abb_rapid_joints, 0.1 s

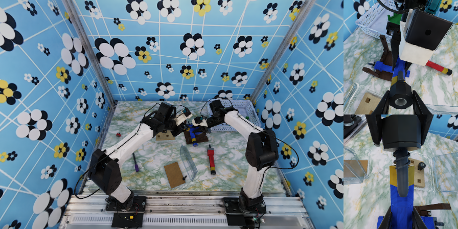R joints 16 112 90 -53 -55 -84, 360 -55 172, -7 83 -56, 96 22 19, 26. L joints -34 90 79 -33 25 21, 331 4 241, 33 -70 -63, -91 -42 0, 28. Camera -124 65 896, 64 1 -77, 1 -100 0
T_ROB_R: MoveAbsJ [16.3,111.7,90.4,-53.3,-55.0,-84.3], vmax, fine, tool0;
T_ROB_R: g_MoveTo 25.9;
T_ROB_L: MoveAbsJ [-34.0,90.3,79.5,-32.6,24.6,20.9], vmax, fine, tool0;
T_ROB_L: g_MoveTo 27.8;

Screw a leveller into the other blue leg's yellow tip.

T_ROB_R: MoveAbsJ [16.1,111.0,89.8,-53.0,-54.9,-84.4], vmax, fine, tool0;
T_ROB_R: g_MoveTo 0.4;
T_ROB_L: MoveAbsJ [-34.1,91.6,78.0,-30.7,24.1,60.2], vmax, fine, tool0;
T_ROB_L: g_MoveTo 0.0;
